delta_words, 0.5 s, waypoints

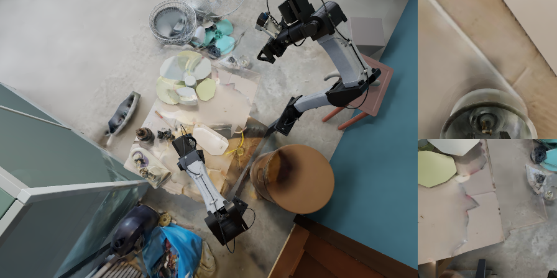R 224 671 480, -39 89 24, 54 1 84, 92. L -75 913 63, -2 99 10, 98 0 20, 20. Camera 974, 0 99 17, 100 0 0

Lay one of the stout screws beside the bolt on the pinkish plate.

R right 0 tipaway 0 L left 4 down 5 near 8 tipnear 2 ccw 1 tipleft 1 close 1
